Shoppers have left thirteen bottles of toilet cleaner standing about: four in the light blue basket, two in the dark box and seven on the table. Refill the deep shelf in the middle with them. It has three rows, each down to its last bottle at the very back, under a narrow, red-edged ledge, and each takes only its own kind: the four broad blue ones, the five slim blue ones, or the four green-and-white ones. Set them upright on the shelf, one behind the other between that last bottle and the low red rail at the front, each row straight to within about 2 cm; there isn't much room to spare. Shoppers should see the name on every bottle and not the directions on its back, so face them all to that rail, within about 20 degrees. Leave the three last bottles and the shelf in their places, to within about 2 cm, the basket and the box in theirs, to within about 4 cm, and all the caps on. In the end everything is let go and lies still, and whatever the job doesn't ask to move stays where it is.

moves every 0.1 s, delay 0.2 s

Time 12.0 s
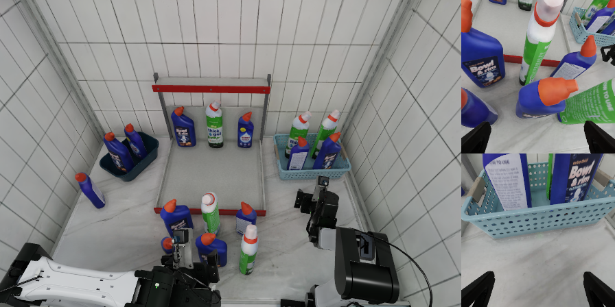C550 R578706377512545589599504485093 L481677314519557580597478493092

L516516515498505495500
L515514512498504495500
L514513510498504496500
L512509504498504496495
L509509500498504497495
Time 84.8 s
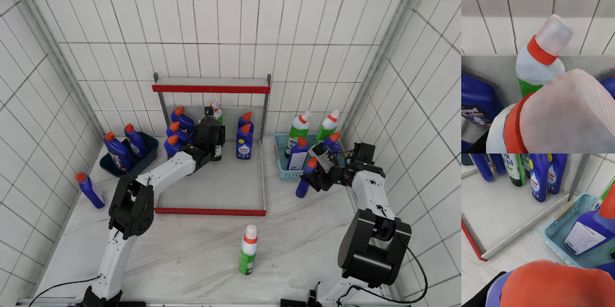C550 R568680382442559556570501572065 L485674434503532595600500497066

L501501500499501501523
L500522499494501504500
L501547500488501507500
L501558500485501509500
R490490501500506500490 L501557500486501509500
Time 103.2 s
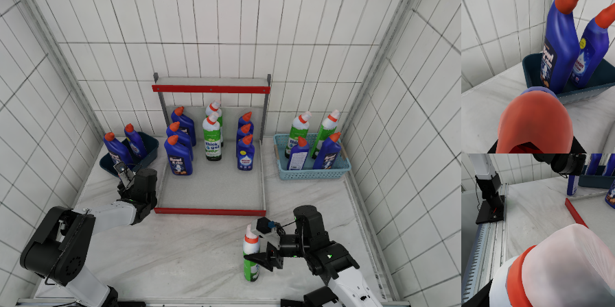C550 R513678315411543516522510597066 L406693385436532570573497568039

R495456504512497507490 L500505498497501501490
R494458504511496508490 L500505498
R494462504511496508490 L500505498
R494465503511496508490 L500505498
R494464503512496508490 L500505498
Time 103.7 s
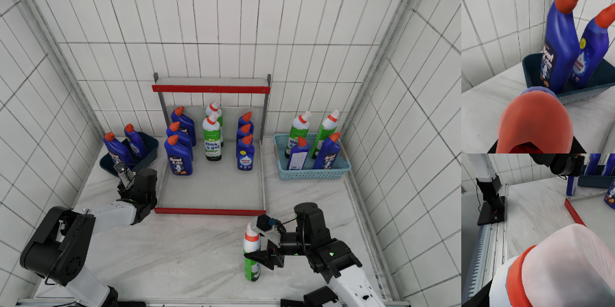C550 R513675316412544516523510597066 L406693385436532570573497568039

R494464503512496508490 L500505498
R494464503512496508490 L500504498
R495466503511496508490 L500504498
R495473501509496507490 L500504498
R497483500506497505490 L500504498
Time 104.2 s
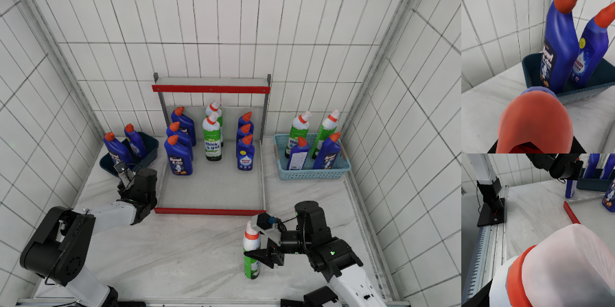C550 R513670316411541517522506597066 L406693385436532570573497568039

R498492500504498503490 L500504498
R500497501 L500504498
L500504498
L500504498
L500504498
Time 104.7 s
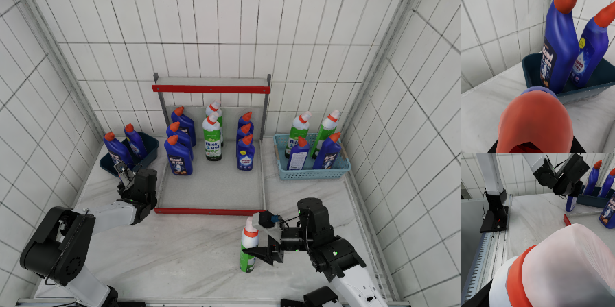C550 R511666316408536516518502598066 L406693385437532570574497568039

L500504498
L500504498
L500504498
L500504498
R496492512500506499490 L500504498498500500536
R493483523500511500490 L500504498498500500536
R493482525500511499490 L500503499499500500531
R491481534501515500490 L503485511509499496500
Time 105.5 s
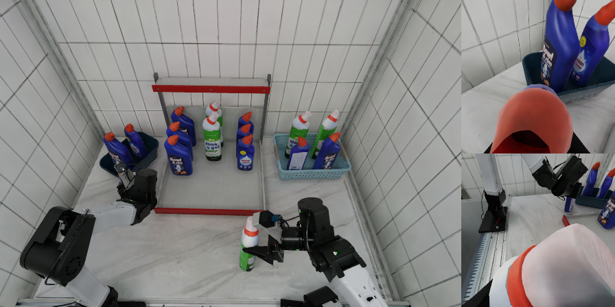C550 R511665318409536518520502598066 L405698381436537567574507567072

R490485542500519500490 L504480515512499495500
R489486544500520500490 L504479515513499495500
R489484549501523500490 L509477508512499496500
R490480552503525501490 L514478500511499496500
R491478551504524502490 L516480494509499497500
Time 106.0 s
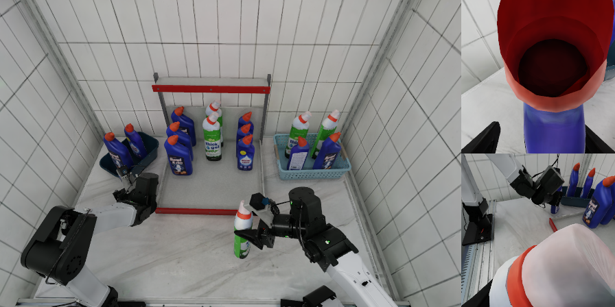C550 R506661329413538530534504594066 L406698382436538567574507567073

R492477554505525502490 L519476485507500498500
R491476556505526502490 L520474478507501499500
R492476552506525503490 L519475476506501499500
R492476553507526504490 L510482479504505500500
R493476555507527504490 L501490484502509501500
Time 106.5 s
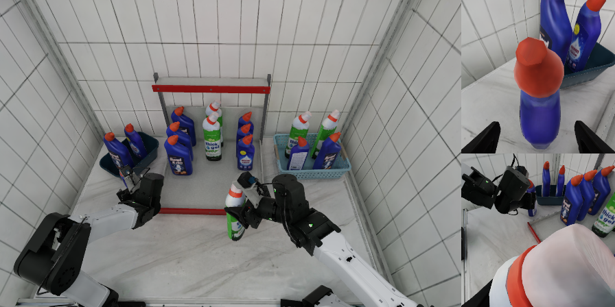C550 R501659344423542548554504584066 L414691378440536572577501564073

R494475554507526504490 L497494488501512501500
R494474555508527504490 L499491496503516500519
R495473556509527505490 L500488502504518499519
R495473553509526505490 L502488504505519499509
R495475554509527505490 L503488506505520500500
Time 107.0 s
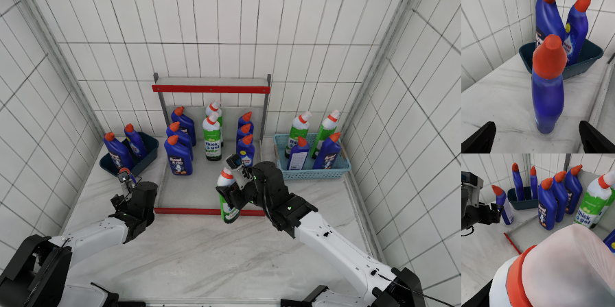C550 R496659360436544563571502570066 L412691372450538578584503553092

R495476554510528505490 L504488506505522500500
R496476552510527505490 L504487506505521500500
R497476552510527505490 L505486506506522499500
R499476553510528505490 L506485507506523499500
R499476551510528505490 L506487505506522500500
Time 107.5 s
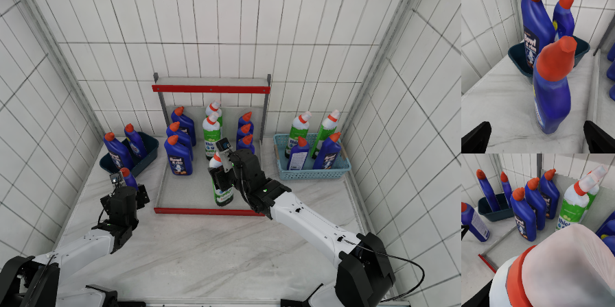C550 R490660377452544575584500554066 L409691372466539586593502536092

R499478551510528505490 L507487505506523500500
R500480550510529505490 L508486504506524500500
R501481547510528505490 L508486504507523501500
R502484546509529504490 L508485504507525501500
R504486545508529503490 L509486503507526501500
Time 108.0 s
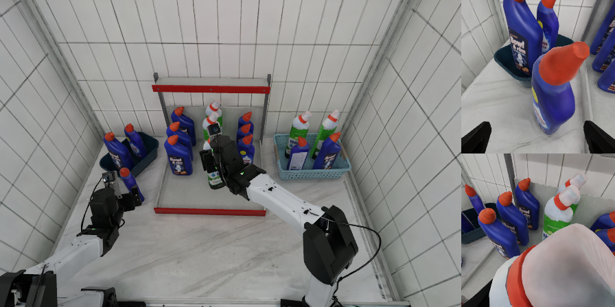C550 R484661396469542586594499534066 L406690373485540590599500516092

R505487540507528502490 L509485503507524501500
R508495534507526501490 L510485504507527501500
R510503530506525500490 L509485504507530501500
R512502519505521500490 L505483505507531501500
R514498509504517500490 L507480505508533502500
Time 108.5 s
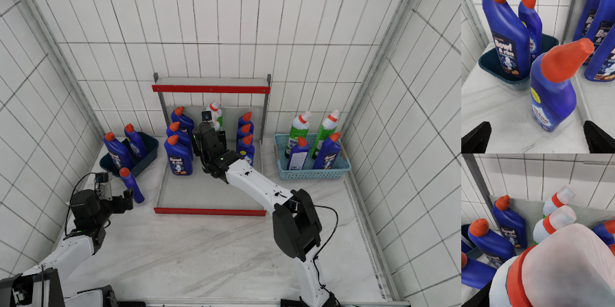C550 R480663412486538591599501514066 L403691372507540591600497493092

R516490501505514500490 L509481504508535502500
R516481500506513500490 L509484502507536502500
R514479500507513501490 L509486499506535502500
R514479500507512501490 L509487497506535501500
R513481501507511500490 L510489495506534501500
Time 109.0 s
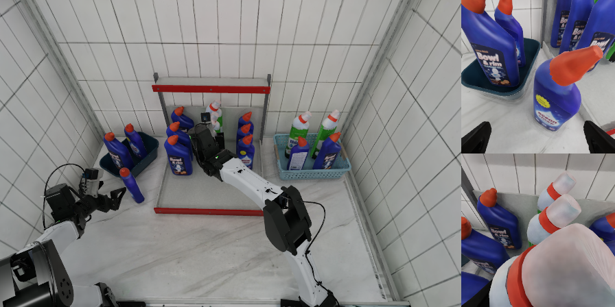C550 R480667415492540591600500509066 L398689375537538585592497462092

R512484501506509500490 L509492494505532500500
R511485502505508500490 L510493491505529499500
R510487502505507500490 L510494490504526498500
R508498502504505500490 L511494489504519498500
R505511501502503500490 L513494489504513497500
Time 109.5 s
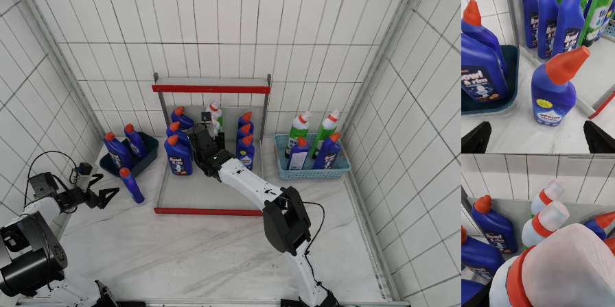C550 R482664415499536593600499502066 L396687376561538569575500434092

R502520500 L513493490504508497500
R501528498 L509492494504505497500
R501528498498499498490 L506491498504504497500
R500526498 L505491499504503498500
R500522498 L503492500504502498500
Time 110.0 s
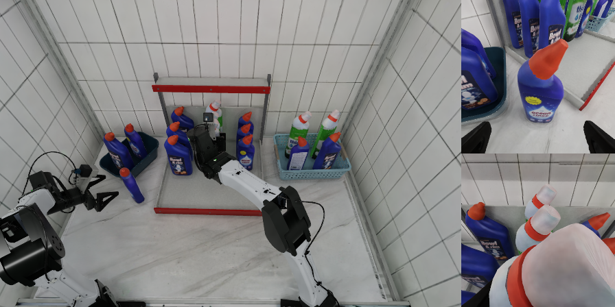C550 R483667415501533594600500498066 L398687373568537563568499427092

R500520499 L502495501503501499500
R500520499 L501496501
R500522498498499498490 L500498501
R500524498497499498490
R500523498497499497490
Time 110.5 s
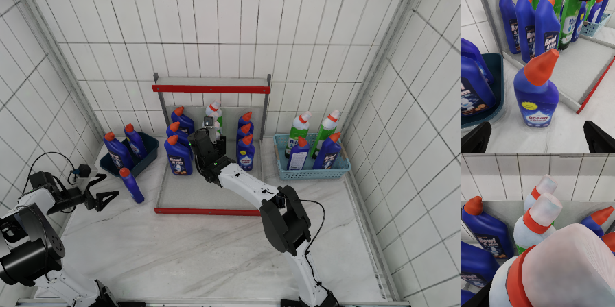C550 R483669416501532595600502498066 L399686373570534563567500426092

R500521498497499497490
R500520498497499497490
R500521498496499497490
R500522498496498497490
R500522497496498497490
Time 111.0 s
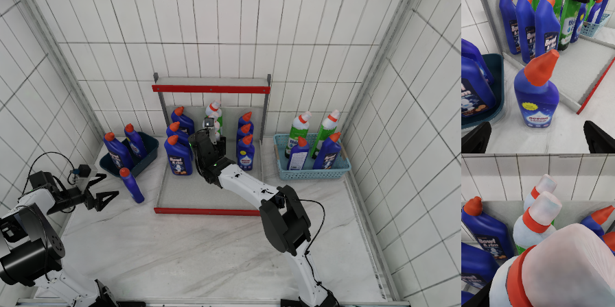C550 R483669416501531595600502498066 L399686373570534563567500426092

R500520498496498497490
R499513499497498498490
R498506500
R498504500
R499504500
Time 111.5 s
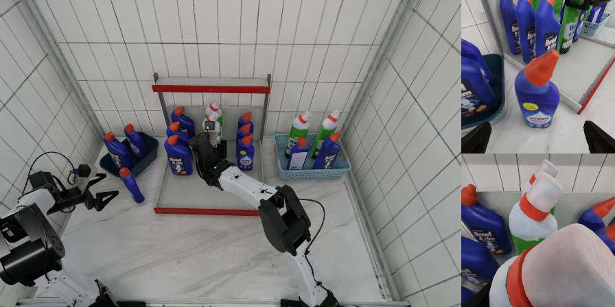C550 R483674415501533594600500499066 L399686374570534563567501426092

R500504500
R500504500
R501503500
R501503500
R501503500
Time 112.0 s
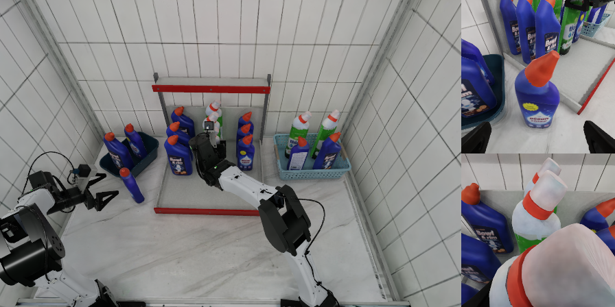C550 R483674415500534594600501500066 L399685374570534563567501426092

R501503501
R501503501
R501502500
R500502500
R500502500
R501502500
R501502500
R500502500499501499526 L509506508499502500500
R500502500499500499526 L518511516500503500500
R501502500499500499523 L523515521500504500500
R502512498496500496500 L523518523
R502513485494500495500 L516518523
R502510475494500495500 L512518521
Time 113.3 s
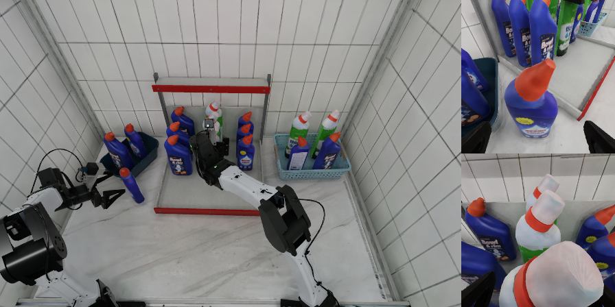C550 R482670416499529596600504499091 L406687377572534560563502423092

R507506462494499495500 L509515519
R510499453496498496500 L507513517
R510495459497499497500 L504511513
R522497470499498498500 L502510509
R532503480500497497500 L500509506
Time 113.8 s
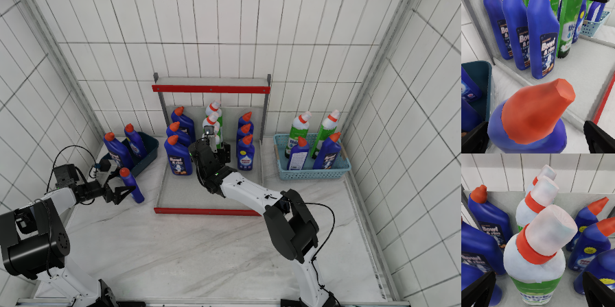C550 R484669404499532595600500501091 L411690383572534560564502423092

R542512481499495495500 L499509505
R529508490499496496500 L500509504
R528504493500494497500 L500510503
R528504494501493496500 L500508503
R536510490500491495500 L500504502
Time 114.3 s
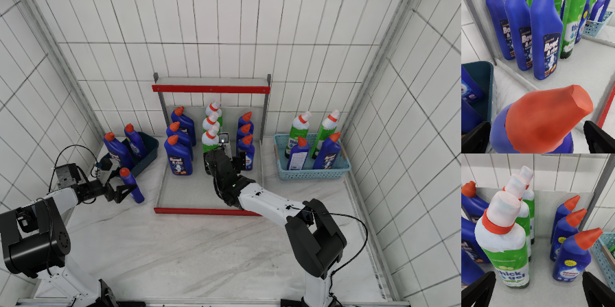C550 R498668399499529596600498501091 L411692384572534561565501424092

R527508494500493496500
R526506496501492496500 L500499500500501500494
R527507496501491496500 L500499500500501500494
R534511493500490495500
R525509495499492496500
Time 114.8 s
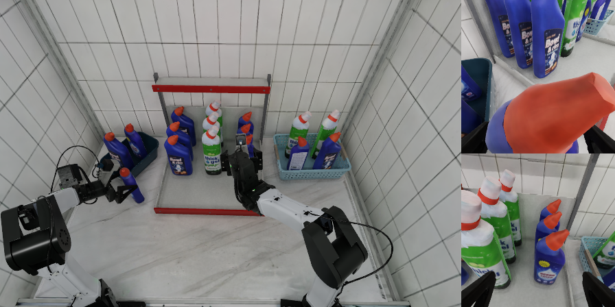C550 R512670397495526596600493506091 L411693384572534561565500424086

R523507496500492497500 L500498501
R523509496500490497500 L500497501
R532514494500490496500 L500497501
R525512495499492496500
R521510495500491497500 L500499500501500500460
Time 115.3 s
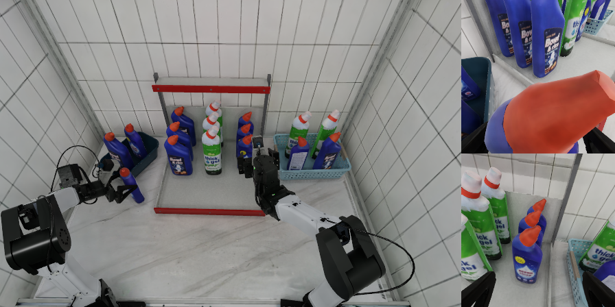C550 R528670396493524597599490510091 L411693384572535560564500423086

R521509495500489497500 L500499500501500499460
R530512495500489496500 L500500500501500500460
R523512496499492497500 L500500500500500500460
R519511495500490497500 L500499500500500500460
R518512494500489497500
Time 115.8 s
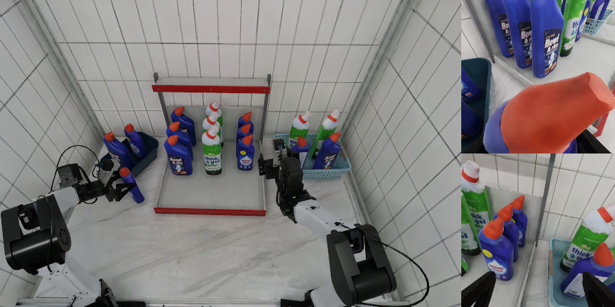C550 R544671397492520598598485511091 L411693384572534560564500423067

R529513495500489497500
R522512495499491498500
R518511495499489498500
R518513495499488497500
R527516496499488497500
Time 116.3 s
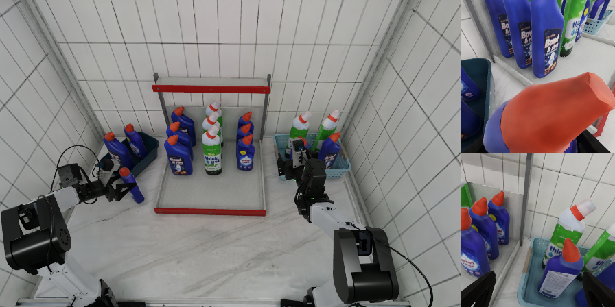C550 R556671397488517598597482515091 L411693384572534560564500423067

R519519496497491498500
R515523498496489499500 L500492500
R516525500496488499500 L500484500
R527524501497488498500 L500477500
R520519501497491499500 L500478500
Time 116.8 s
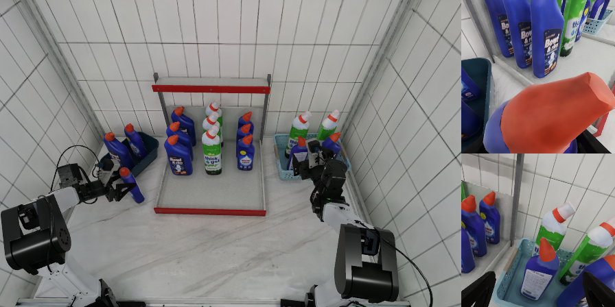C550 R569671397483514598595477520091 L411693384572535560564499423067

R516512503499489499500 L500469500503500500490
R517510504500488499500 L501460501505500501490
R527514506500488499500 L500452501507501501490
R521516503498491500500 L500454503508501501490
R516517503498490501500 L501463502508501501490
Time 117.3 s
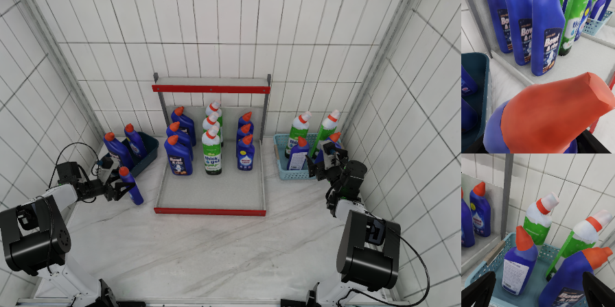C550 R585673399479511597593473523091 L410690384571538559565494424067

R512515503498490501500 L502473500507501500490
R516515504498490501500 L502477500506501500490
R518517502497492501500 L502477501506501500490
R507516500496492502500 L502477501507501500490
R502517500496492502500 L501478501507502500490
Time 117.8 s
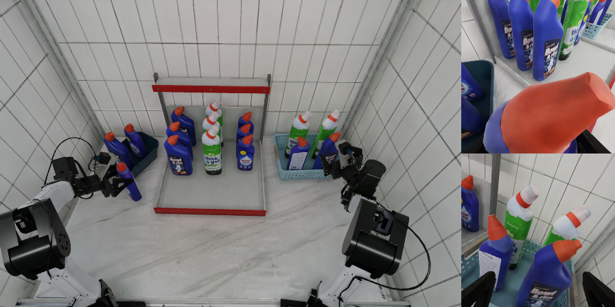C550 R596674402475509596591469526091 L410686384571538559565496424067

R502517500496493503500 L501483502506502500490
R504518501495494503500 L501489502504502499490
R506519501495495503500 L502494501503502499490
R505518500495495503500 L501497500
R504520500494495504500 L501498500
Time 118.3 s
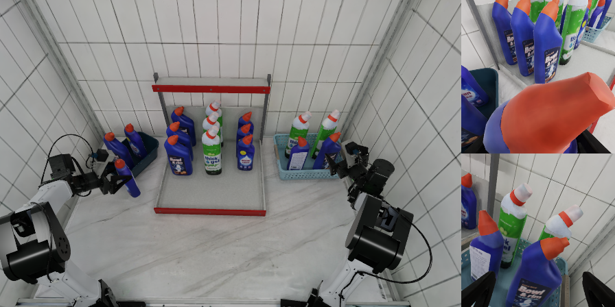C550 R599673402472507596590466529091 L410681384571535561565499424067

R504520500494495504500
R502520500494495505500
R499520499494496505500
R497521499493496505500
R496520499494496505500
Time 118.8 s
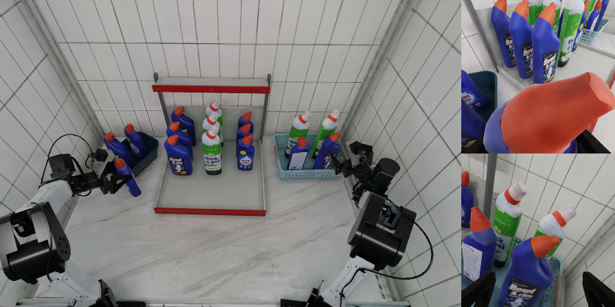C550 R602673403470507595589465530091 L411680384572534560564500423067

R496520499494496505500
R497520498493496505500
R497519498494497505500
R497517498494497504500
R498513499495498503500
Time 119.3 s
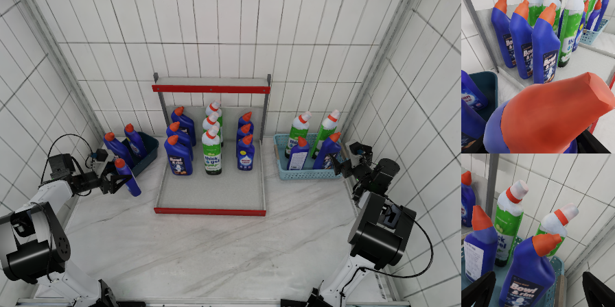C550 R602675403469508595589466532091 L411680384572534560564500423067

R498508499496499503500
R499504499
hold
hold
hold
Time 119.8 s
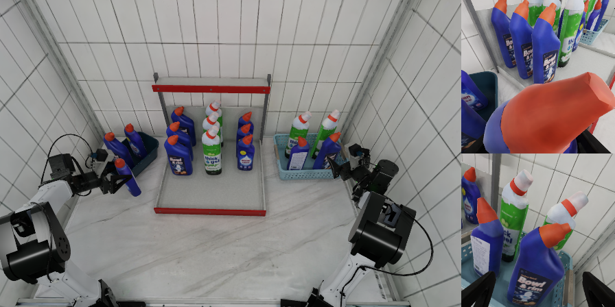C550 R601678403467511594589471535091 L411680384572534560564500423067

hold
R497501510 L508488501499497500490
R494503521 L516476502499494500490
R495503522501500499500 L517474502499494501490
R492503522 L522475503499491501490
R492502519 L524482506497487500490
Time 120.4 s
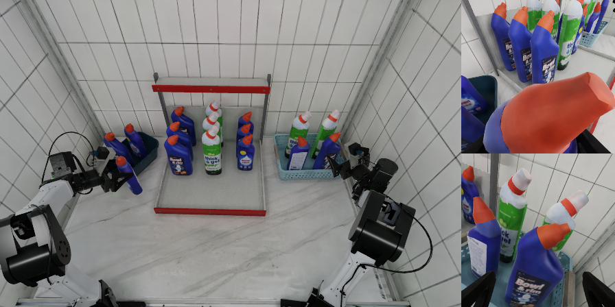C550 R601679406466511593589470536091 L415674384572533561564502423067

R493501520 L528487508495484500490
R495501516 L518491508495485500490
R495501514 L516491512497483500490
R496502513 L518493514498481500490
R495502515 L525494514498479501490
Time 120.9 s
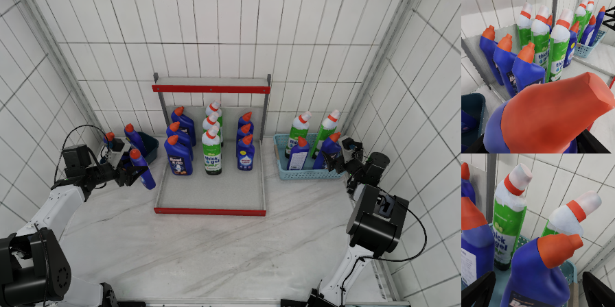C550 R599680412465511593588470536091 L429666384569533564568500427067

R495502513 L519494512500482501490
R495502512 L516493514502480501490
R495502511 L515494517503478500490
R495502512 L521495519503477501490
R495502510 L515493516504481500490
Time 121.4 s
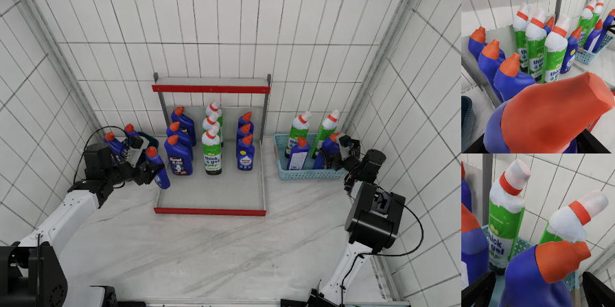C550 R598681416466510593588469536091 L443666384561537570576498435067

R496502507 L513492518505479500490
R497501505 L513493520505477499490
R498500504 L520494522506476499490
R498500504 L515495520505480499490
R497500504500501501494 L514496523505478499490
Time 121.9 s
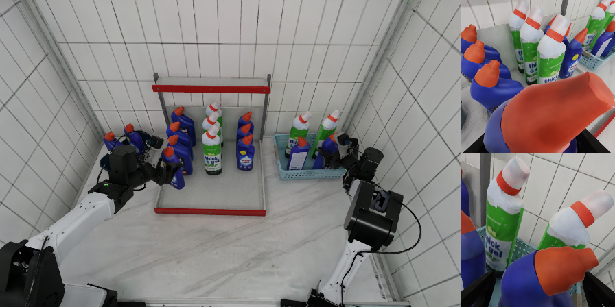C550 R597681417466511593588469536091 L459666384554539575582498442067

R497501503500501501494 L515492526507477498490
R498501502 L521487528509475498490
L516480525510479497490
L516478525511478496490
L517478527511477495490
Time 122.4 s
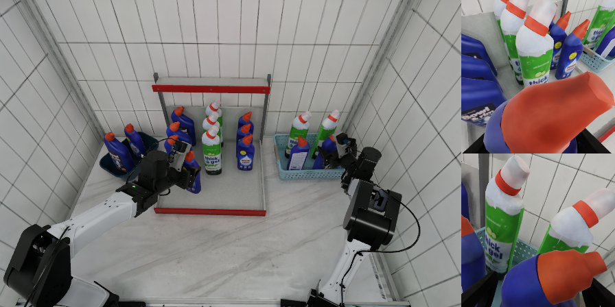C550 R597682418466511594589471535086 L474673384546544577586499449067

L523481529510475496490
L517482524509479496490
R500499500501500500493 L516483523509478495490
R500500500500500500493 L515485524509477496490
L521487528509475496490
